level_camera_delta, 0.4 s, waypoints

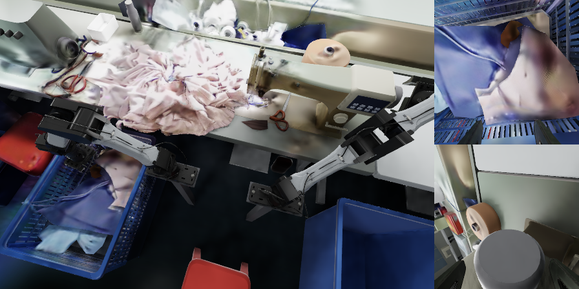R 647 609 463, 7 74 66, -20 66 -72, 91. L -589 902 328, -18 98 3, 40 4 92, 54. Camera 833, 0 91 42, 100 0 0

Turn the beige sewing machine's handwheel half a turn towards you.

R500520516499501502501 L500500500500500500501
